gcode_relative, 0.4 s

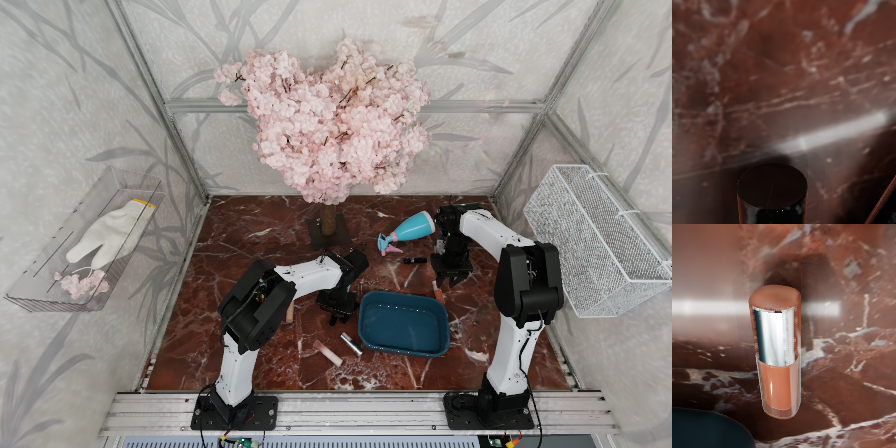R 318 -258 80, -25 0 -97, 0 -100 0, 31. L 260 61 17, 0 1 -100, -34 -94 -1, 19. Camera -117 60 889, 63 0 -77, 0 -100 0

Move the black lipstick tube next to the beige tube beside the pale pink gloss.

T1 G91 G1 X-0.3 Y0.0 Z-0.2 A0.0 B0.0 C0.0 S30.7
T2 G91 G1 X-0.1 Y0.1 Z21.2 A0.0 B0.0 C0.5 S14.8
